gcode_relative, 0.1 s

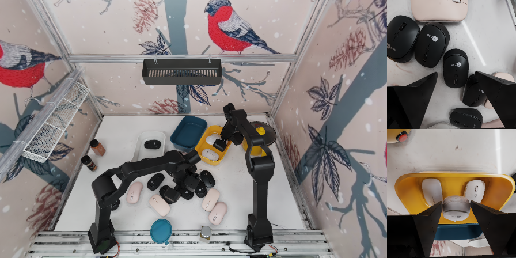R 453 -206 90, 15 23 -96, -87 50 -1, 53. L 211 -9 47, -7 -11 -99, -86 51 0, 75. Camera -135 -55 878, 65 0 -76, -1 -100 0

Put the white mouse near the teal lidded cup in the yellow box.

T1 G91 G1 X-0.6 Y0.4 Z-12.1 A0.0 B0.0 C0.0 S43.3
T2 G91 G1 X0.2 Y0.0 Z-7.1 A0.0 B0.0 C0.0 S74.6
